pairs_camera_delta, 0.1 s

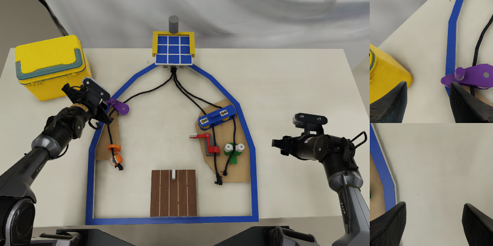R 326 74 769, 1 8 100, 98 19 -3, 54. L -278 -84 803, 2 -43 90, 73 62 28, 41. Camera 857, 5 -42 -90

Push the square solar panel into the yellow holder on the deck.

R: position x=+0 y=+0 z=+0 rotation rx=+0.0 ry=-0.1 rz=+0.0 grip=+1 | L: position x=-29 y=+25 z=-15 rotation rx=-5.8 ry=+1.7 rz=-11.4 grip=+1
